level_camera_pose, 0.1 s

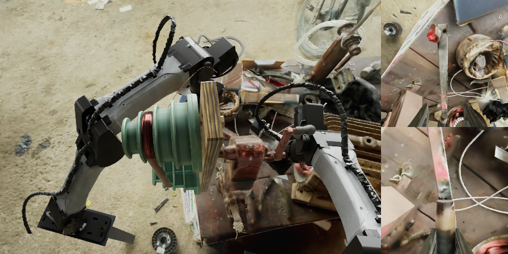R 227 686 263, -24 93 27, 70 -2 71, 24. L 54 624 383, 21 97 8, 55 -19 81, 46. Camera 790, 0 89 46, 100 0 0
R557672316476593527570498571024 L513656346521597508555481581046

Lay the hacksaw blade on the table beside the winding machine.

R557670318472592526566498575000 L516660345518598507556484581045
